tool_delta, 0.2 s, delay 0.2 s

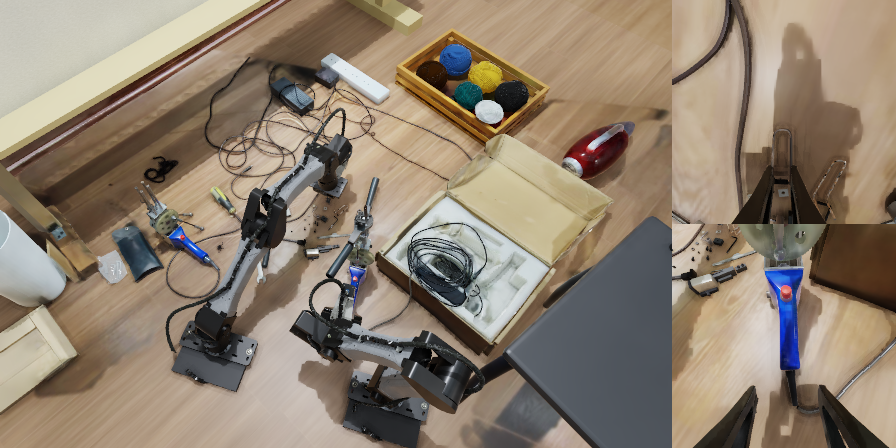R 7 1192 434, 17 71 68, 96 3 -28, 54. L -31 1233 838, 7 98 18, 89 2 -45, 17. Camera 1260, -1 86 51, 100 1 0

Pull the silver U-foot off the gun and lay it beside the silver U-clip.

R500500500500500500501 L499502503498499500483
